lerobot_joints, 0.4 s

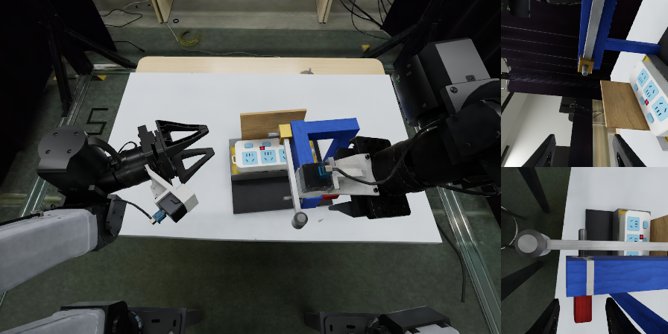R joints 11 70 67 -75 -23 -87, 210 -121 205, 11 43 -90, 98 13 18, 46. L joints 3 81 20 60 68 85, 295 88 203, 42 -91 -1, -10 -3 -99, 57. Camera 58 1 574, 46 2 -89, 2 -100 -1
{"right_j1.pos": 10.9, "right_j2.pos": 70.2, "right_j3.pos": 67.0, "right_j4.pos": -75.1, "right_j5.pos": -23.3, "right_j6.pos": -86.6, "right_grip.pos": 49, "left_j1.pos": 2.7, "left_j2.pos": 81.5, "left_j3.pos": 19.9, "left_j4.pos": 60.2, "left_j5.pos": 68.3, "left_j6.pos": 85.2, "left_grip.pos": 61}

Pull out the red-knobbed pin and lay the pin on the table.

{"right_j1.pos": 11.7, "right_j2.pos": 69.9, "right_j3.pos": 66.3, "right_j4.pos": -74.2, "right_j5.pos": -22.5, "right_j6.pos": -85.5, "right_grip.pos": 49, "left_j1.pos": 5.4, "left_j2.pos": 80.3, "left_j3.pos": 20.7, "left_j4.pos": 58.1, "left_j5.pos": 69.5, "left_j6.pos": 85.3, "left_grip.pos": 62}
